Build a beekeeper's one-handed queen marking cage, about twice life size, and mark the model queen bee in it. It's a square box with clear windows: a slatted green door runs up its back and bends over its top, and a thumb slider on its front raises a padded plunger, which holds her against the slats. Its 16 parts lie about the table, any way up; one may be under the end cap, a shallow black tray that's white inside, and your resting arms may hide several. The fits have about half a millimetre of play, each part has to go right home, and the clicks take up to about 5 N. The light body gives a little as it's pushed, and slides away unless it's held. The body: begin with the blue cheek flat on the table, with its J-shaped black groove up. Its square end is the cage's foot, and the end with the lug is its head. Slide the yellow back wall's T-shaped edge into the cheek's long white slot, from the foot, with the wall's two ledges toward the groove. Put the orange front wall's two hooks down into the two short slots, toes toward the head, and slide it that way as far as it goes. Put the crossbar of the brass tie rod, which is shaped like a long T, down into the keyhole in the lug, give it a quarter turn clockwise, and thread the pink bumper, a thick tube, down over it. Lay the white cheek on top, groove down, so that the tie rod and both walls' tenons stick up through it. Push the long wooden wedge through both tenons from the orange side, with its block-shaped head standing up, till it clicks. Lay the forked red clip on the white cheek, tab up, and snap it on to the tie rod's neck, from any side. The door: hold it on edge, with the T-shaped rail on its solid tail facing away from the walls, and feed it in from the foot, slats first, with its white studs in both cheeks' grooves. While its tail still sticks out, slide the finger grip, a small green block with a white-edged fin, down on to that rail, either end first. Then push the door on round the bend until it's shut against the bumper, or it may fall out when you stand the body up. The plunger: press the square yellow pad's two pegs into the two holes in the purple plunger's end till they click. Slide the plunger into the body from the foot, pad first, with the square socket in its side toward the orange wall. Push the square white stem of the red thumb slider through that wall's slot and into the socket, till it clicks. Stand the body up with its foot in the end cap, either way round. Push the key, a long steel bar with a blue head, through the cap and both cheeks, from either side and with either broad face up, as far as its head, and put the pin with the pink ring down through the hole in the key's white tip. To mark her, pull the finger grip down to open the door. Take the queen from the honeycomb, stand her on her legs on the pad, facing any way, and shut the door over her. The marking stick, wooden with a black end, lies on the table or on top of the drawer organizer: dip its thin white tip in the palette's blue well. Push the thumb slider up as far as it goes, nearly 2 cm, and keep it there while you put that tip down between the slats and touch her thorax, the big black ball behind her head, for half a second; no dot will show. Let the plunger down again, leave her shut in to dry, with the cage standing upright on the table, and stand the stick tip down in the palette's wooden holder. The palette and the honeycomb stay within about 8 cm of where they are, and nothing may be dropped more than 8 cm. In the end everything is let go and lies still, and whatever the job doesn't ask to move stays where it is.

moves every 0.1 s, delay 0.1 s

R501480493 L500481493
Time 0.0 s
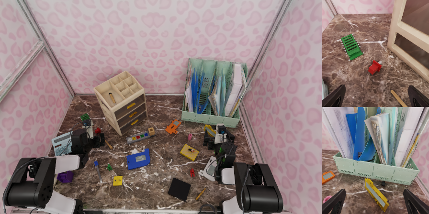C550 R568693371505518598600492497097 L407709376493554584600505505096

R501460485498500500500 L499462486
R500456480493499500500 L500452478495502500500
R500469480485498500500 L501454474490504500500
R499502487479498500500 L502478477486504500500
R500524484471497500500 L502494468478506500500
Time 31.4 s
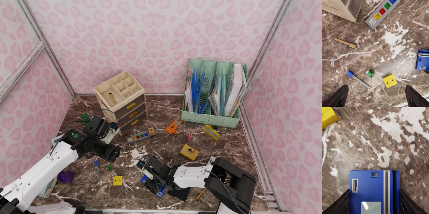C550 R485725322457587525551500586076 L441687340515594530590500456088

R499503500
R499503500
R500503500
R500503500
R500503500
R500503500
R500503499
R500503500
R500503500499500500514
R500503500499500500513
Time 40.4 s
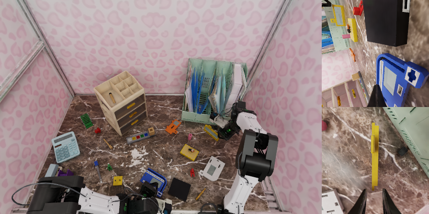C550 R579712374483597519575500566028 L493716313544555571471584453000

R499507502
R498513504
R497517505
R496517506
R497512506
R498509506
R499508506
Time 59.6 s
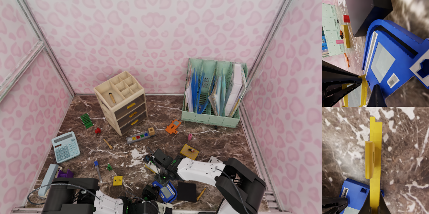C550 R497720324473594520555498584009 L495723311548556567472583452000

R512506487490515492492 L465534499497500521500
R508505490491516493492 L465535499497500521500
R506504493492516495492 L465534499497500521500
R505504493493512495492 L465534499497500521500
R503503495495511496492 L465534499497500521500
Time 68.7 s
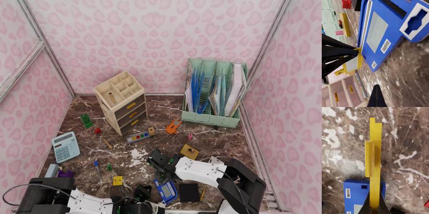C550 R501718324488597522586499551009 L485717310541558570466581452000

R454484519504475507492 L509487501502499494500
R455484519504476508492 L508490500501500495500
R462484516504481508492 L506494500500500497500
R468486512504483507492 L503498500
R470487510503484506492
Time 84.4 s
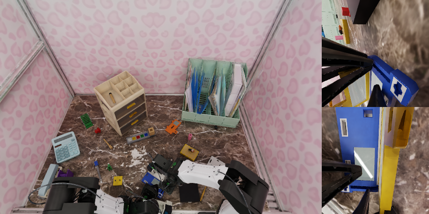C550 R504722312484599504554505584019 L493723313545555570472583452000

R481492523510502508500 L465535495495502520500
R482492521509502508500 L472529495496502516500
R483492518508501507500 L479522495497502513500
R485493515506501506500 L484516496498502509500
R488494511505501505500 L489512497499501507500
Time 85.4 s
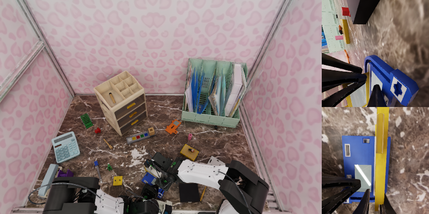C550 R499720318477596513555502584019 L493723313545555570472583452000

L502499499
L502496499
L502493499
L501493499
L500493499
L500494500
L500495500
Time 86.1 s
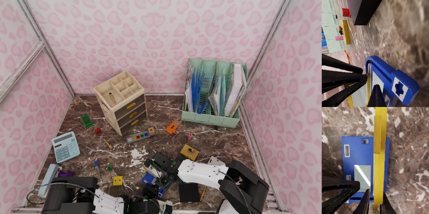C550 R499720318477596513555502584019 L494723313544556570471583452000

L501495500
L501495500
L501495500
L500497500
hold
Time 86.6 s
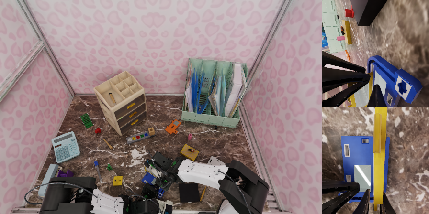C550 R499720318477597513555502584019 L494721313545556570472583452000

hold
hold
hold
hold
hold
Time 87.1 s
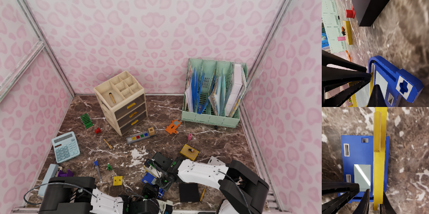C550 R499720318477597513555502584019 L494721313545555570472583452000

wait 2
R502482500 L496484496
R504463501 L493467491
R517460504499499506500 L485473503501502500500
R530466505498498511500 L478491516501503501500
R544482501495496512500 L470514528502504505500
R533497492494494507500 L478517521501504506500
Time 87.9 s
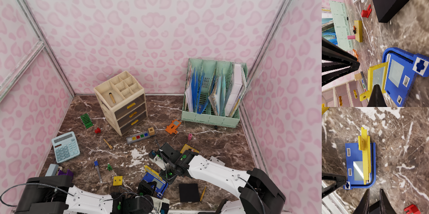C550 R505707323469594516559505581019 L489713315547554569472584453000

R529499489493491509500 L497503509501505500500
R528496490493490511500 L511493501502505496500
R537492494494491515500 L510493500501503495500
R525493491496490512500 L507495500501502496500
R522494488495488513500 L504497500
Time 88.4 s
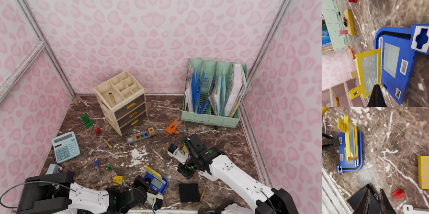C550 R521703326458590513560517579019 L485716319547556568467583455000

R523494487494487515500 L503498500
R533491491493489517500
R519492489495489514500
R510489489495488513500
R506487491495489514500 L499502500
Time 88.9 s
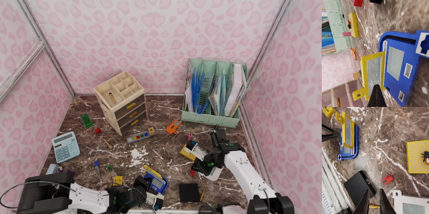C550 R534701326446584507554529579019 L486715319550554568469584456000

R494492494492494507500 L499502500
R476499493490496500500 L499502500
R458504490489497493500 L499502500
R456509495488502487500 L499502500
R467510501491507487500 L499502500
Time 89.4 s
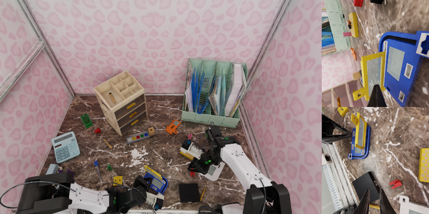C550 R528699324445583494547537581019 L486715319550554568469584456000

R468512504491510485500 L499502500
R467513504491511483500 L499502500
R469512504492509484500 L499502500
R467512503493509484500
R467511502493509483500
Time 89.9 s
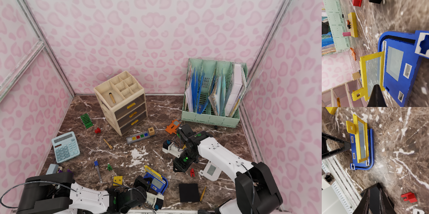C550 R513703325461591486557535574019 L486715319549554568469584455000

R472510500494507485500
R471507498496504484500
R472504496498502482500
R469497497503497482500
R472493496507494483500
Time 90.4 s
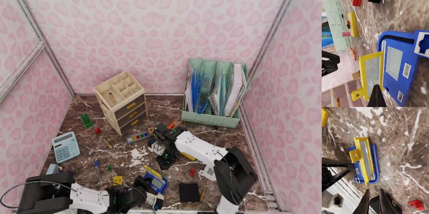C550 R498705328477596485565527571019 L486716319549555568469584455000

R488495495506496486500
R494495496506495487500
R496497497506494488500
R493497497506493489500
R492497496506493490500
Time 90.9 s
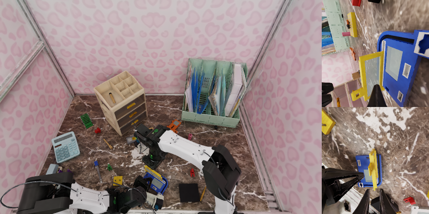C550 R489700328490599494562511578019 L486716319549555568469584455000

R498500496504495492500
R501507497502497493500
R503512497501497494500
R501514496500497494500
R499516495500497495500
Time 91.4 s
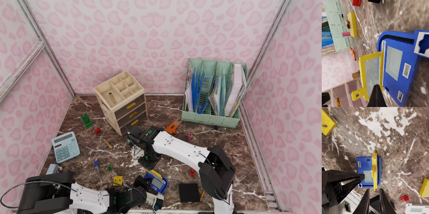C550 R486699328495600499559504581019 L486716319549555568469584455000

R498516495501496496500
R498515496501497496500
R500514496500497496500
R502513495499498496500
R502512495499498496500
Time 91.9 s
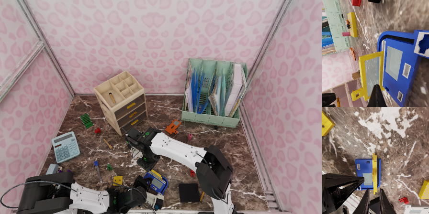C550 R485701329496600501558502582019 L486716319549555568469584455000

R502511495499498497500
R503511495499498497500
R503511494499498497500
R503509494499498497500
R501506496499498498500
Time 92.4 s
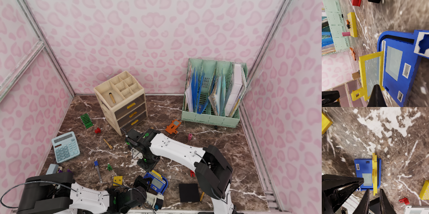C550 R486702328498600500557501582019 L486716319549555568469584455000

R500503499
hold
hold
hold
hold
R502506501
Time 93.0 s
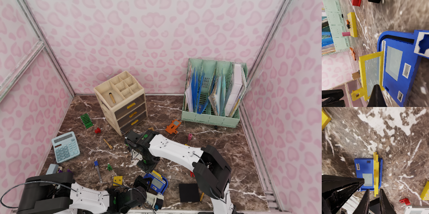C550 R486704327499600500557501582019 L486716319549555568469584455000

R502512501
R503514501
R501512502
R499510503
R498509504
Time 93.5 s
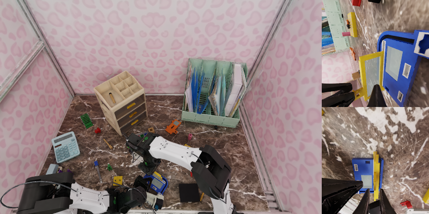C550 R487708326500600499556501583019 L486716319549555568469584455000

R498507503
R499507503
R499508502
R500507502
R500505502
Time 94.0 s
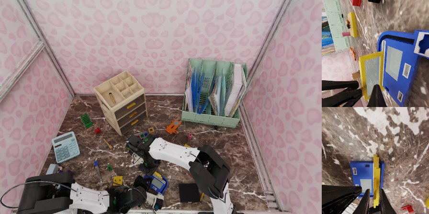C550 R486711327499600500556501583019 L486716319549555568469584455000

R500502502
hold
hold
R500500501499501500481
R501500501499501499481
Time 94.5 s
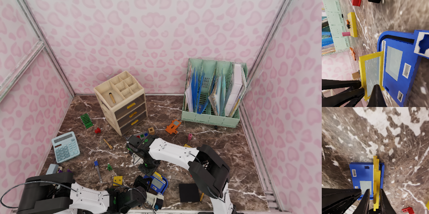C550 R486712327499600500555501583012 L486716319549555568469584455000

R500500500499501499495
hold
hold
hold
hold
hold
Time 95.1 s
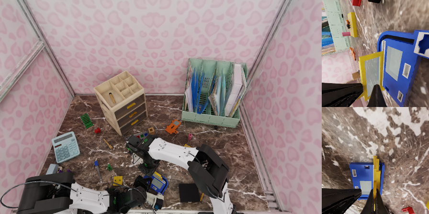C550 R486712327499600499555501583004 L486716319549555568469584455000

hold
hold
L500505499
L501510498
L501515498
L501515499
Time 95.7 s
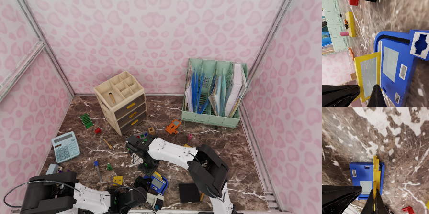C550 R486712327499600499556501583004 L486718318548555568468583455000

L503512500
L504510500
L500511498500500500500
L493514495498501505500
L487519493496501509500
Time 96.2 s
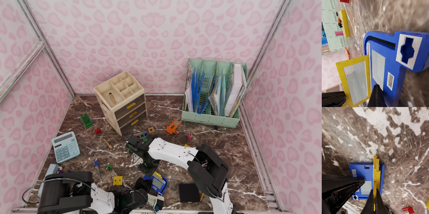C550 R486712327499600499556501583004 L486723319548554569469584455000

L483523492495502511500
L480526492495502513500
L480526492495502514500
L478528491494502515500
L476530490494503516500
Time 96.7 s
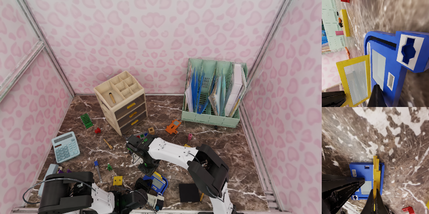C550 R486712327499600499556501583004 L486723319548554569470584455000

L475532490494503517500
L473534489493503518500
L472536488493503520500
L471537488493503520500
L471536488493503520500
L471536488493503520500
L471536488493503520500
L471536488492503520500
L471536488493503520500
L471536488493503520500
L471536488493503520500
L471536488493503520500
L471536488492503520500
R499500498 L471536488493503520500
L471536488493503520500
L471536488493503520500
L471536488493503520500
L471536488493503520500
L471536488493503520500
L471536488493503520500
L471536488493503520500
L471536488493503520500
R502500499 L471536488493503520500
R504500498 L471536488493503520500
R505500497 L471536488493503520500
R507500495 L471536488493503520500
R510501493500500498497 L471536488493503520500
R513501492499499497497 L471536488493503520500
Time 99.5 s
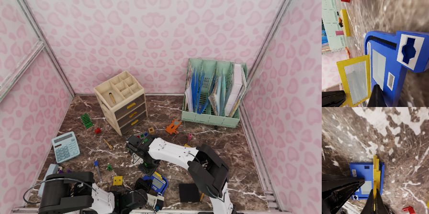C550 R486712327499600499557501582004 L486723319548554569470584455000

R515502491498499496497 L471536488493503520500
R516502490497499495497 L471536488493503520500
R518502488496499493497 L471536488493503520500
R520503487496499493497 L471536488493503520500
R520503487496499493497 L471536488493503520500
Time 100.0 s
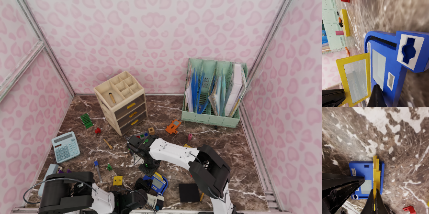C550 R487712326499600499557501582004 L486723319548554569470584455000

R520503488496499493497 L471536488493503520500
R519503488496499493497 L471536488493503520500
R518503488496499493497 L471536488493503520500
R518503488496499493497 L471536488493503520500
R518503488496499493497 L471536488493503520500
R518503488496499493497 L471536488493503520500
R518503488496499493497 L471536488493503520500
R519502487496499493497 L471536488493503520500
R520502487495499492497 L471536489493503520500
R520502487495499492497 L471536489493503520500
R520502487495499492497 L471536488493503520500
R520502487495499492497 L471536488493503520500
R520502487496499492497 L471536488492503520500
R520502487495498492497 L471536488492503520500
R520502487495498492497 L471536488493503520500
R520502487495499492497 L471536488493503520500
R520502487496499492497 L471536488493503520500
R522503485495499491497 L471536488493503520500
R524503484494499490497 L471536488493503520500
R524503484494498490497 L471536488493503520500
R524503484494498491497 L471536488493503520500
R524503484494499491497 L471536488493503520500
R524503484494498491497 L471536488492503520500
R524503484494498491497 L471536488493503520500
R524503484494498491497 L471536488493503520500
R524503484494498491497 L471536488493503520500
R524503485494499491497 L471536488493503520500
R521499484495498493497 L471536488493503520500
R517494484496497495497 L471536488493503520500
R520495483496497495497 L471536488493503520500
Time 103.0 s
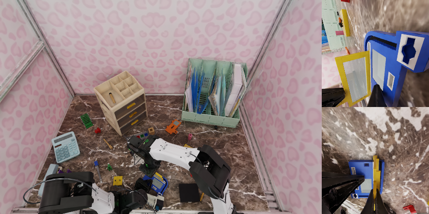C550 R487712326500600499557501582004 L486723319548554569470584455000

R522495482496497495497 L471536488493503520500
R524495481496497495497 L471536488493503520500
R521495482496497495497 L471536488492503520500
R519495484497497495497 L471536488492503520500
R517495486497497495497 L472536488492503520500
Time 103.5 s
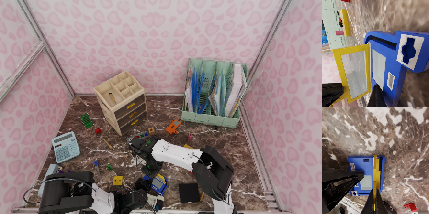C550 R489712325500600499557501582004 L486723319548554569470584455000

R516495486497497495497 L472536488492503520500
R516495486497497495497 L472536488492503520500
R516495486496497495497 L472536488492503520500
R515495487496497495497 L472536488492503520500
R514495488496498495497 L471536488493503520500
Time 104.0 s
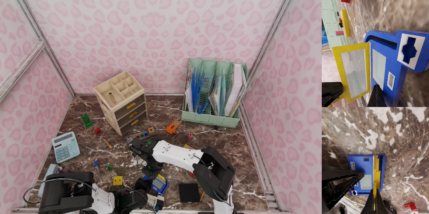C550 R490712324500600499557501582004 L486723319548554569470584455000

R514496489496498495497 L471536488493503520500
R513496489496498496497 L470536489493503520500
R512496490497498496497 L470536490493503520500
R509496492497498497497 L469536490493502520500
R505496495498499498497 L468537491493502521500
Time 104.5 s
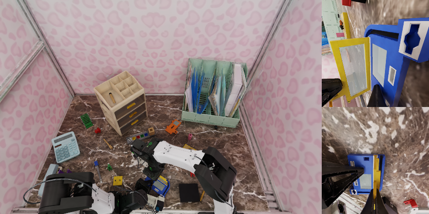C550 R493711322503600497556501583004 L487723318550554568471584455000

R501497498 L467537491494501521500
R499497500 L467536492494501521500
R499497500 L467536492494501521500
R499497500 L468536492494501521500
R499497500 L468536492494501521500
R497499503501501501497 L468536492494501521500
R496501507502502502497 L467536492494501522500
R496501507502502502528 L467536492494501522500
R496500506502502502528 L467536492494501522500
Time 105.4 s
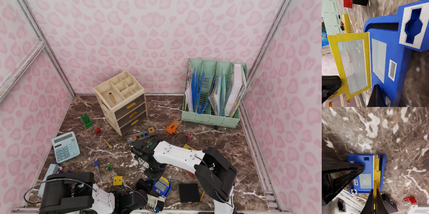C550 R495711320506600495555501583008 L487723318551554568471584455000

R491501510503502504519 L467536492494501521500
R480505518507502508500 L466536492494501521500
R475507522509503510500 L467536492494501521500
R473508524510503511500 L468535492494501521500
R472508524510503512500 L475528494495501517500
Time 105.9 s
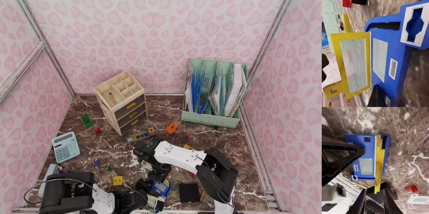C550 R500709316513599489554502584031 L487723318551554568471584455000

R473507523509503511500 L480522495496501513500
R476507520508502510500 L485516496497501510500
R479506517507502508500 L489512497498501507500
R482506514506501507500 L490510497498501506500
R486504511504501506500 L494507498499500504500
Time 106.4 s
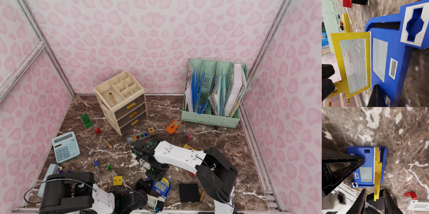C550 R496711319508600494555501583031 L487723318551553568471584455000

R489502508503501505500 L496505499499500503500
R493501505502500503500 L498502499499500502500
R497500503 L501500499500501501500
L502499499500501499500
L502496499
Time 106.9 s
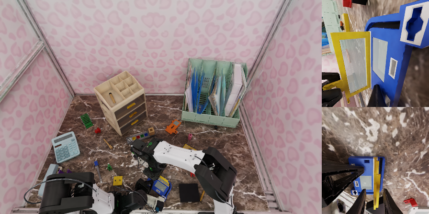C550 R493711322503600497556501583031 L487723318551553568471585455000

L503493499
L503492499
L503492499
L503492500
L504492500
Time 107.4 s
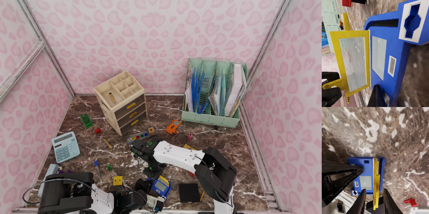C550 R493711322503600497556501583031 L486723318550554568470584455000

L504492500
L505492500
L505492500
L505492500
L505493501
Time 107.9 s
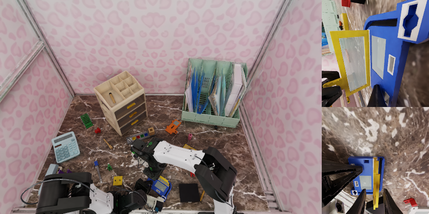C550 R493711322503600497556501583031 L486723317550554567470584455000

L504495501
L504496501
L504497501
L504497501
L502497501
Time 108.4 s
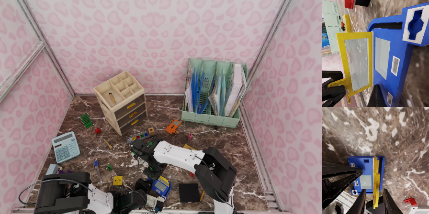C550 R493711322503600497556501583031 L487722317551554567471584455000

hold
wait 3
R499485500
R499470501
R499465501
R504475509500493499500
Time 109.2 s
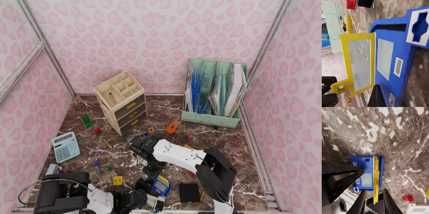C550 R491707323502600498556501583031 L487721318552553567471585455000

R510486516500486496500
R513495524500481495500 L498486496
R511502527500478494500 L496471492
R509506520499480494500 L495470491
R509506522499478495531 L500476496504499508500
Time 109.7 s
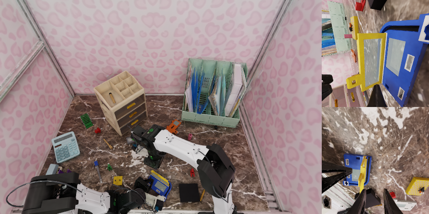C550 R493701332505600499543499590031 L488714317554550567475586456000

R508505525500476495531 L502487501507499518500
R508505532501474495516 L506489506511499524500
R508506534501472495500 L507485508514499525500
R509506533500471494500 L507485508516499526522
R509506533500471494500 L506487508516499528522
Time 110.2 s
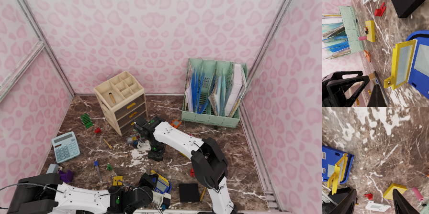C550 R496703344510600503517496599062 L494701318549548573466587465003

R509506533500471494500 L507487508517500528515
R509506532500470494500 L507484509517500528500
R509507532499470493500 L508483509518500528500
R509507532499470493500 L510482509518500528500
R508507533499471493500 L504491505513499522500
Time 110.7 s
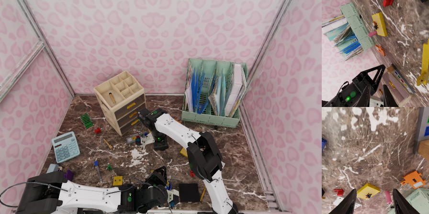C550 R499705358513599508484494598062 L501690322539543582446582483021

R509507532499471493500 L498500502508499516500
R509507532499471494500 L494507499505499512500
R509507532499470494500 L495509499503499509500
R508508532499470494500 L497508498502500507500
R506508534500470494500 L498509498502500507500
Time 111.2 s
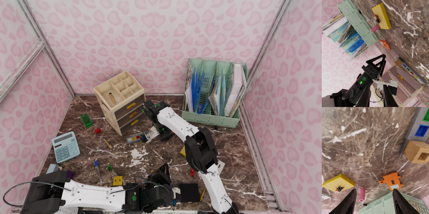C550 R503706373516598514452495588062 L502687323534540585437577490021

R505508532500472494500 L498507498501500505500
R504508528500475494500 L499505499501499503500
R504508523500479495500
R503511515499485496500
R502514508499490497500
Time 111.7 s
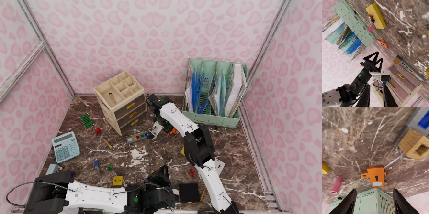C550 R506708384516597520429497570062 L501690323531540586432573491021

R501516505499494498500 L501498500
R500516503499496499500 L501498500
R502518502498498499500
R504521500498499498500
R504522499498499498500
